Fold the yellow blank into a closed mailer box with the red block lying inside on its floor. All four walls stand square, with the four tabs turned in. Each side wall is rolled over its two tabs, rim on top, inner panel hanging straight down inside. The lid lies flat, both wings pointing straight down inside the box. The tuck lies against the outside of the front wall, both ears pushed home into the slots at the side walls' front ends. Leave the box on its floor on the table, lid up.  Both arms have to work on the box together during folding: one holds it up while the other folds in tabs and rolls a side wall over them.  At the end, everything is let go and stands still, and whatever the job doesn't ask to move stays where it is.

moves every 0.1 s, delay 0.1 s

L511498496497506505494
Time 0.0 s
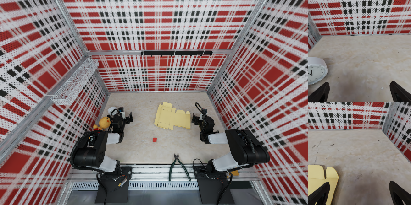C550 R595679364516535592599493485096 L437673367498529596600503501095

L522497492495512510494
L530495489493517514491
L537494488493521516494
L538498488491522517491
L538500489491522517493
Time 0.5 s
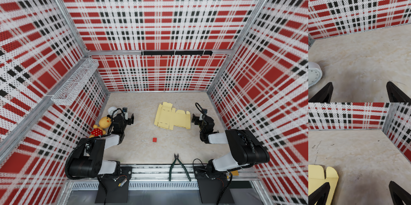C550 R595679364516535592599493485096 L445672363508534594598514487083

L539501488492523517490
L538501487493524517493
L538502487493524517491
L538500487494525516494
L538500487496525515491
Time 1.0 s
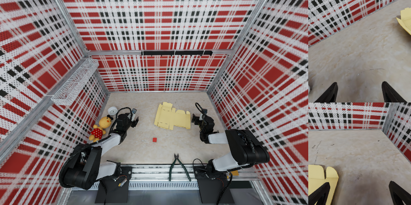C550 R595679364516535592599493485096 L459673359524547585586531459069

L537500486496525515493
L538501485497526515490
L538501486498526514493
L538502486498526513491
L538506485498527513494
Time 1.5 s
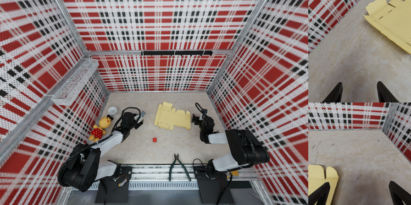C550 R595679364516535592599493485096 L472674354538556573563542435054

L538509485497527513492
L538511484497527512495
L538511484498527512500
L537511484499528511500
L537512484499528510500
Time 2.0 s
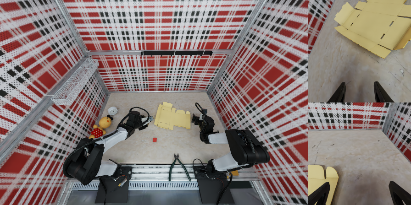C550 R595679364516535592599493485096 L486677349550565558532548419046

L537512484499528509500
L536512483499527508500
L533510484499525507500
L528509486499522505500
L519505490499516503500
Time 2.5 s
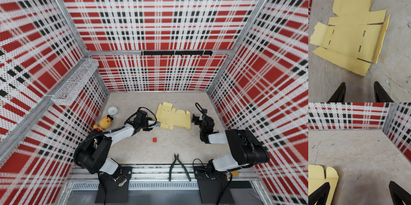C550 R595679364516535592599493485096 L498683345557571541501550413046

L516505490499513502500
L515504490499512502500
L516504491499512501500
L515504492498511501500
L514503492498510501500
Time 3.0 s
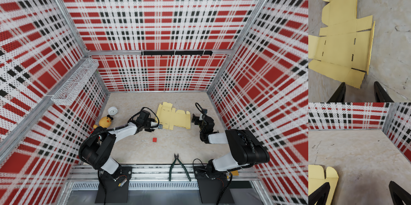C550 R595679364516535592599493485096 L503685343559573534487550415046

L514503492498510501500
L515503492498510500500
L512503492498508500500
L510502493498506500500
L508501494498505499500
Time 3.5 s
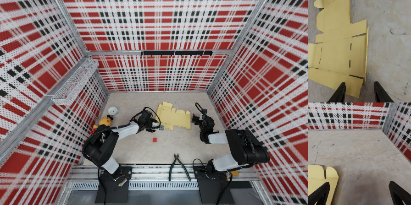C550 R595679364516535592599493485096 L505686342559575530480550416046

L507500495497504499500
L506500495497504499500
L506500496497503499500
L506500496497503499500
L505500496497503499500
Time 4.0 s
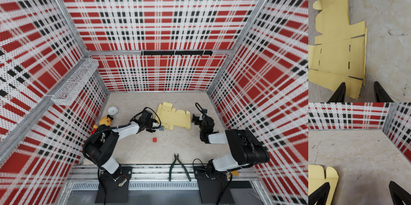C550 R595679364516535592599493485096 L506686342560575529478550416046

L505500496497503499500
L506500495498503499500
L506500496498503499500
L505500496498503499500
L505500496498503499500
L506499496498503499500
L505500496497503499500
L506499496497503499500
L505500496498503499500
L506500496498503499500
L505500496498503499500
L505500496497503499500
L505500496497503499500
L505500495497502499500
L506500496498502499500
L505500496497502499500
L505500496498502499500
L505500496498502499500
L514505494496502501500
L524511493495501504500
L531516492494500507494
L530518493493498509494
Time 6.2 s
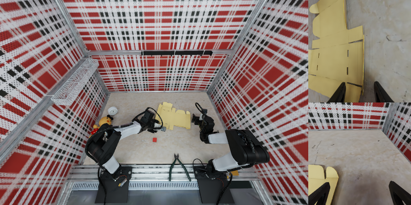C550 R595679364516535592599493485096 L511688340559576527475549416044

L520518497495497507500
L512518502496496505500
L504514502497497503485
L503508502498497502485
L504501502499499500491
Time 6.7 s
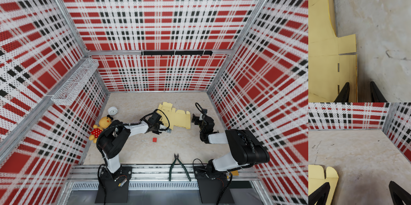C550 R595679364516535592599493485096 L517694339553581524473543414030

L505499501
L505499501
L505499501
L505499501499499500475
L505499501499499500475
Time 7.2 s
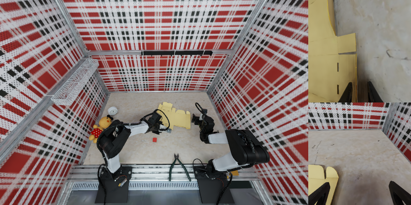C550 R595679364516535592599493485096 L517694339553582524473543414017

L504499501499500500491
L504500500
L504500499
L504500499
L507498497499492500499
L510495495499484500499
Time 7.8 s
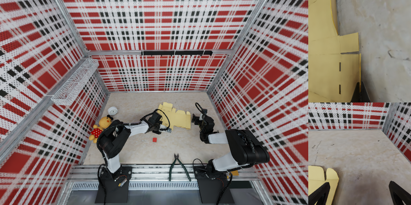C550 R595679364516535592599493485096 L517694340552581525474543414002

L513495494499478499499
L513494496499474499499
L511494501500471499499
L510494504500469499499
L512494508501468498499
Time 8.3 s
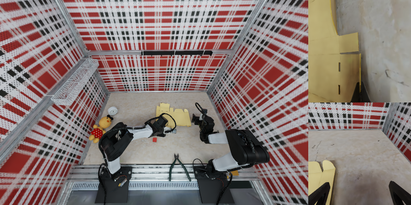C550 R595679364516535592599493485096 L523694336544582535493542410002

L513496510500468499499
L511501512499468500499
L509503512499468501499
L506505512499469501499
L505507511499472502499
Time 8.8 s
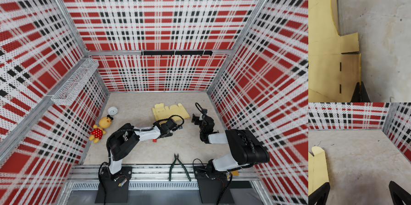C550 R595679364516535592599493485096 L530692339532581549525543413002

L501507508499478502499
L497507506499483503499
L494506502500488503499
L495504501500492502499
R492496500498500507492 L497503500500495502539
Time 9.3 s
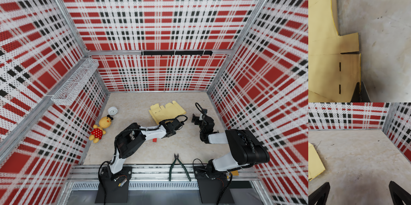C550 R595679364516535592599493485096 L532693342521581554543542420002

R485492499495500515492 L498503500500497502539
R478488500493500521488 L498500498500498502525
R474486502492501524492 L498498497
R472494500489501526488 L497491492
R471503496486502526492 L495483487
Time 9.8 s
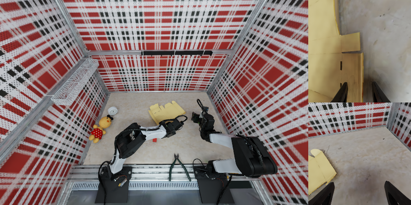C550 R590674365511540591598510484080 L531694342520582554544542421039

R472505494484503526488 L494476484
R472503494485504526492 L493468483
R473501495485505525488 L491466483502498500500
R472502494485505525491 L489469482501497501500
R472503494485506524487 L476476480495503505506
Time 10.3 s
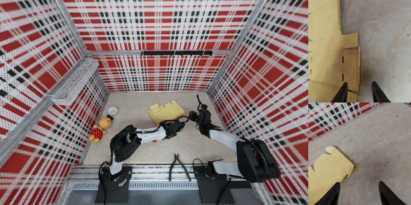C550 R580675364500556583591535476061 L532686336521581554544542421039

R472504494484507524492 L464481479489508509506
R472507494483508523491 L455486477484513510509
R472510495482509522494 L452490476481516509507
R473514493481510521500 L450499474479519508510
R473515493480511521500 L451505469477521506507
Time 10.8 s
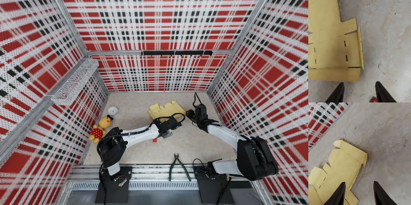C550 R570675364490567573576553462047 L520678331521588542533534412052

R481511493485508515500 L466506473482517504500
R482511494486508513500 L470507473483517501500
R483511494486508512500 L473508474484517498500
R481510496487507512500 L471508475485516498500
R483509496488507510500 L474506479487513496500
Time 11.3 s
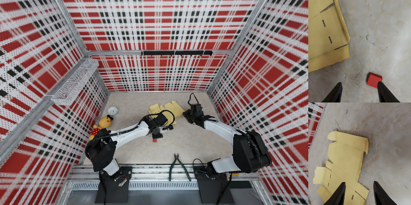C550 R563679363485577563561557445046 L506681324523595520516516403057

R486508496490506508500 L482505480490512495500
R488506496491505506500 L486505481491511495500
R490505497493504505500 L489503484492509496500
R491504497494503504500 L492501488494507496500
R492504498494502504500 L493500488494506496500
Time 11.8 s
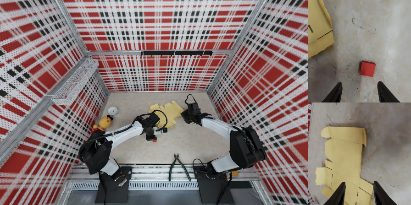C550 R560681362483581557552556436046 L499684320528596507506506400057

R492504498494502504500 L492501488494506496500
R492503498495502503500 L492500489494505496500
R492503498495502503500 L492500489495505496500
R493503498496501502500 L494499490496504497500
R495502499497500501500 L497497491497503497500
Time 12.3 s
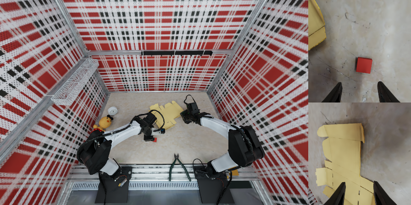C550 R558682362481582554548556432046 L496686318531595502502502400057

R496501498 L499496492497502498500
R496501498 L499497493497502498500
R496501498 L498497493497501498500
R496501498 L498497493497501498500
R496501499 L498497494497501498500
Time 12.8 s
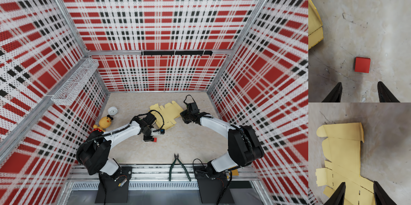C550 R558682362481582554547556431046 L496686318532595501500501400057

R496501498 L498497494497501498500
R496501499 L498497494497501499500
R497500499 L498497493
R497500499 L498497493
R497500500 L498497493
R497500500 L498497493
R497500500 L498497493
R497500500 L498497494
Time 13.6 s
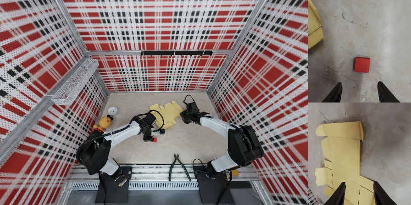C550 R558683362481583553547555431046 L496686318532595500500500400057

R497500500 L499498495
R497500500 L499499497
R497501499 L499500498
R497501499
R498501499
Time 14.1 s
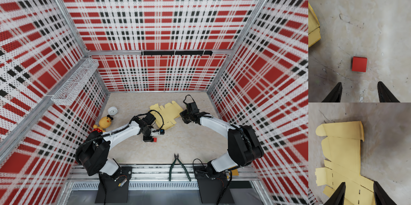C550 R557682362481583553547555431046 L496685317533594499499499400057

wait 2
R497511506497500501500 L500502499500492500500
R495522513496500502500 L501504500500484500500
R494530518495499503494 L502505501500478500500
R495531521496499504494 L504505504502474500500
R495521520500500503500 L506506506503473500500
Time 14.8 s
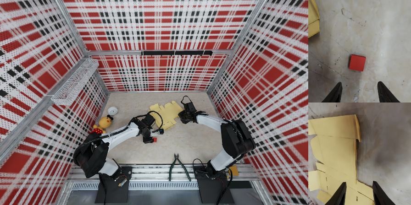C550 R555691364480586547548550428043 L495686315533594501512496401057

R496513520502501503500 L506506507503472500500
R498504514503501502484 L505505509503471500500
R499499511503501502484 L505505509504470500500
R501497507503501501467 L505505509504470500500
R502497505502501501475 L505504509504470500500
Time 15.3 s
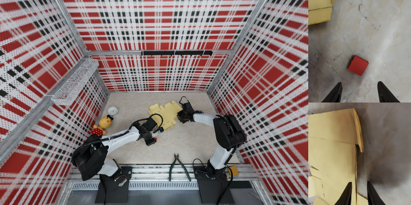C550 R553696368478586546547551428018 L496689315530595510541496409057

R502498504502501501492 L505504510504469500500
R503500501 L504505509504469501500
R503501501 L503506508504469501500
R503500501 L502508508504469501500
R501498504496495496499 L501510508504469502500
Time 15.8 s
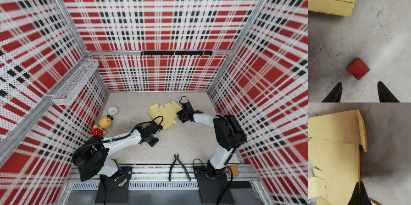C550 R553696369477585547546552428002 L498690315526595519568496427057

R498496507491489493499 L501512508503469502500
R495495509487485489499 L501512508503469502500
R495499503484482487499 L502510508504469502500
R496506494481481485499 L503507509505469501500
R496510488479480483499 L504505510505469501500
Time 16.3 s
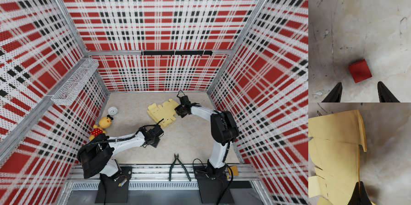C550 R551691377479590539558543431002 L498694314516596525588497453057

R494511486479479482499 L504504511505469501500
R494510485480479481499 L503505510505469502500
R496510486481480479499 L501510510505477503500
R497509486482481478499 L499514511505485503500
R497509486485479480499 L498511511505491503488
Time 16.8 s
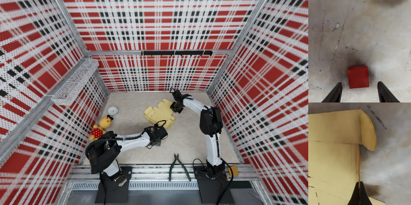C550 R543692381488597519579521442002 L499696315508596529598497482057

R497508485487477483499 L500507510505495502488
R496507485489475486499 L500504509505496502468
R493506489492473490499 L499504508505497503474
R489506490494472492499 L498504508505497503486
R486506491495471493499 L498504508505498503491
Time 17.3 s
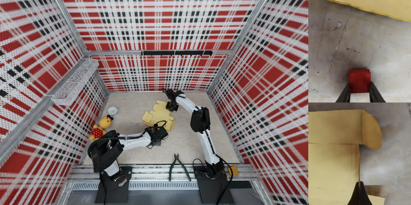C550 R536692381497599511594507465002 L500697316507595529599497486030

R485507492495472494499 L498504507504498503491
R485509492496474494499 L498504507504498503491
R492510491495480495499 L498489507504498504490
R497510490495485495499 L498474506504498504490
R502508491495490496499 L499470507505498503490
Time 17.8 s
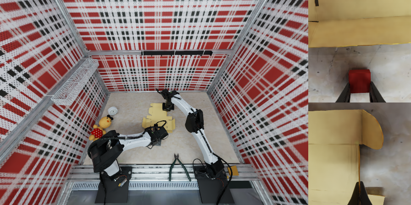C550 R528693382497599510600504494002 L500697316506596529599498486030

R504507492496494496499 L499460507505498502490
R504506493496496497499 L496456506505498503490
R504506493496497497499 L495462505504498504490
R504506494496498497499 L497474510502505505490
R504507493496498497499 L498486514500512507490
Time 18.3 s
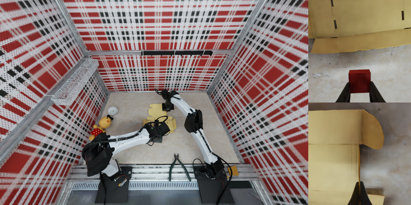C550 R528693381497600509600503499002 L502682317508595530599496486030

R504507493496498497499 L502492518499519507490
R504507493496498497499 L506496520498523506490
R504507493497498497499 L509500519498526506490
R504507493497498497499 L511502518498527505490
R504507493497498497499 L512502518498528504490
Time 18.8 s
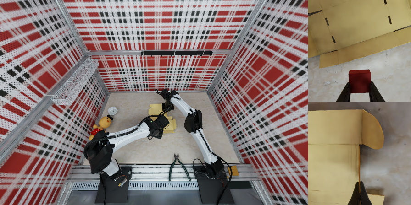C550 R528693381497600508600503499002 L503678323511596525593498465030

R504505494497498498499 L513502519499528503490
R503504494497498498499 L513502519500529503490
R503504494497499498499 L513503519500529502490
R503504494497499498499 L513504519500529501490
R503504494497499498499 L513505519501528500490
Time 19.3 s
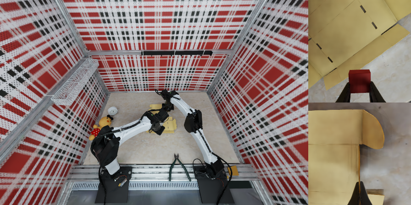C550 R528694381498600508600502500002 L507678329518597518577498436030

R503504494497499498499 L513506519502528500490
R503504494497499498499 L514507519502528499490
R503504495498499498499 L515507519503527498490
R502503496 L513508517503524498490
R502503497 L512507515503521498490
